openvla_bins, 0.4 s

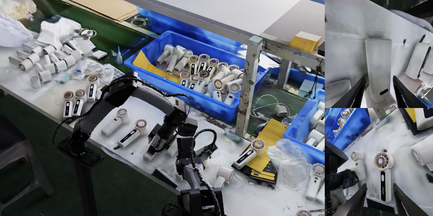R 123 207 1658, 21 3 98, 57 81 -15, 57. L -27 162 1815, -38 59 71, -81 -58 5, 58. Camera 1313, 0 -77 -64

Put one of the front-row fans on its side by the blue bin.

128 128 128 128 128 128 156 128 128 128 128 128 128 157
